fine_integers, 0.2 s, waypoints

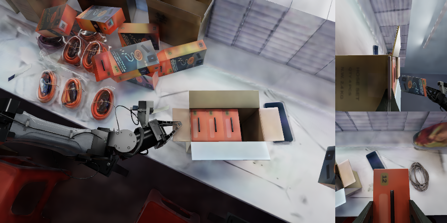R 236 -389 361, 66 1 -75, 2 -100 0, 50. L 193 55 179, 79 -60 -13, 6 -13 99, 2. Camera 2 -2 805, 32 15 -93, 43 -90 0
23586,-38860,36112,-29398,-277,-11021,5044,19306,5465,17892,15931,7253,7254,171

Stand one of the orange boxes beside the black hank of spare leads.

22890,-40323,33350,-29065,-937,-10925,832,19332,5445,17898,15933,7261,7266,0
